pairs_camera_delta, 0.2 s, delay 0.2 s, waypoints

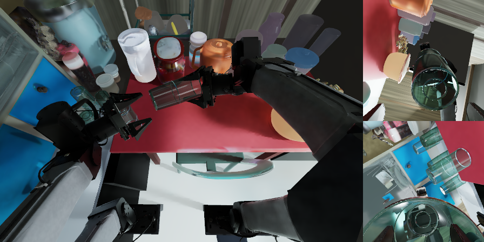R 10 -99 425, -93 3 37, 23 84 50, 62. L -112 -35 399, 82 -47 33, -14 -72 -68, 91. Camera 553, -1 -50 -86

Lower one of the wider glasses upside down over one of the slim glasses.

R: position x=+0 y=-1 z=+2 rotation rx=-0.1 ry=+0.2 rz=-0.2 grip=-41 | L: position x=+2 y=-9 z=-7 rotation rx=+1.5 ry=-0.9 rz=+0.0 grip=+1
